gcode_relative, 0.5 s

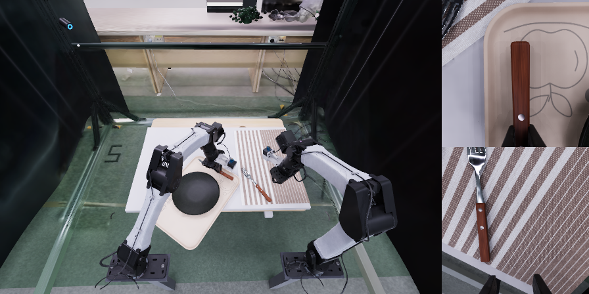R 302 -221 100, 13 10 -99, 55 -84 -1, 33. L 390 24 30, -16 -29 -94, -84 55 -2, 13. Camera -129 33 825, 64 -2 -77, -1 -100 1

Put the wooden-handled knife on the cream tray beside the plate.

T2 G91 G1 X0.4 Y-0.5 Z0.5 A0.0 B0.0 C0.0 S0.0
